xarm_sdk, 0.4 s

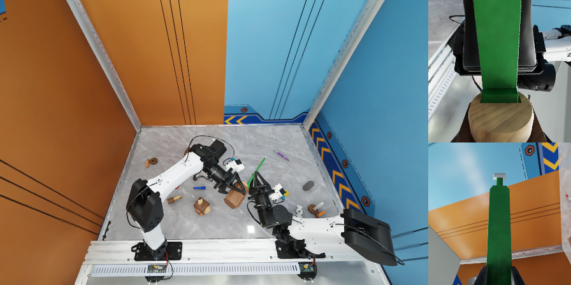R 240 -115 229, 98 12 13, 8 35 -93, 24. L 156 -37 251, -58 -75 -33, -10 -33 94, 52. Camera -113 53 892, 63 0 -78, -1 -100 -2
right.set_servo_cartesian([239.6, -115.1, 229.1, -82.1, 19.5, -80.5])
right.set_gripper_position(214)
left.set_servo_cartesian([155.7, -36.8, 250.5, 109.2, 6.4, -35.4])
left.set_gripper_position(476)

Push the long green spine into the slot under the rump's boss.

right.set_servo_cartesian([226.7, -98.0, 235.4, -81.3, 19.0, -78.3])
right.set_gripper_position(0)
left.set_servo_cartesian([160.8, -37.4, 248.7, 109.4, 4.8, -34.7])
left.set_gripper_position(102)
